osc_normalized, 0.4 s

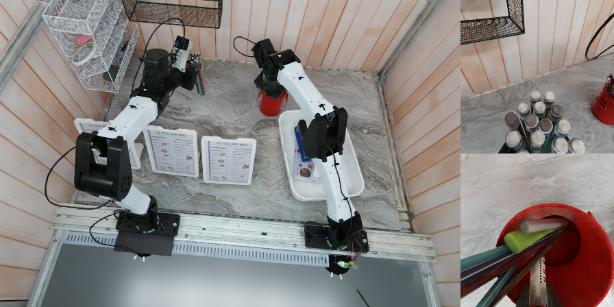R 493 -66 124, 39 -7 -92, -54 -83 -17, 14. L 459 196 259, 85 -41 -33, -43 -90 1, 31. Camera -188 38 921, 46 2 -89, 8 -100 2

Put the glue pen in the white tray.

[-0.104, -0.008, 0.257, 0.048, -0.098, 0.000, 0.83, 0.000, 0.000, 0.000, 0.000, 0.000, 0.000, 1.00]
